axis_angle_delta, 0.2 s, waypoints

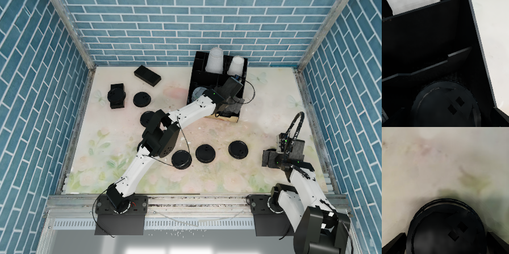R 198 -337 14, 49 -5 -87, -10 -99 0, 91. L 452 -145 99, 59 -35 -73, -52 -85 -1, 94. Camera -139 46 936, 47 -1 -88, 0 -100 1

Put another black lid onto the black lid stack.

right position: 0.0 0.0 0.2; rotation: -0.45 -0.89 -0.04 0.2; gripper: 8.8
left position: -0.1 0.0 -0.2; rotation: 0.72 0.63 0.29 0.3; gripper: 9.4
